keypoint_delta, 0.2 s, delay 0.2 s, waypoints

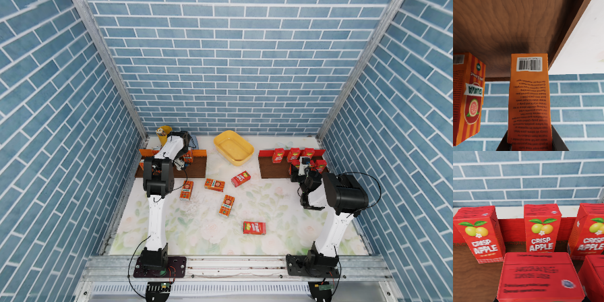R 388 812 575, -1 23 97, 100 -1 2, 46. L -343 793 575, -77 64 0, -1 -1 -100, 29. Camera 890, 1 77 64, 100 -1 0

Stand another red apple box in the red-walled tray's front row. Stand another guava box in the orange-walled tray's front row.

R498505501506501500496501499 L497519504501499500500501490
